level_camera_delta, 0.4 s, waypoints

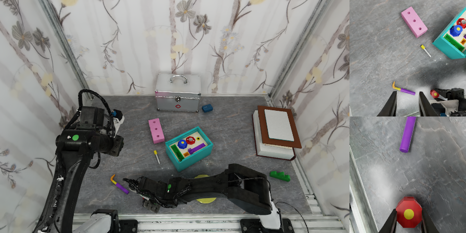R -112 855 244, -46 87 18, 37 0 93, 34. L -212 618 368, 17 86 49, 95 -1 -32, 31. Camera 881, 0 78 63, 100 0 0

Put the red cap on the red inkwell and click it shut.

R502500500500500499466 L500500500500500500499
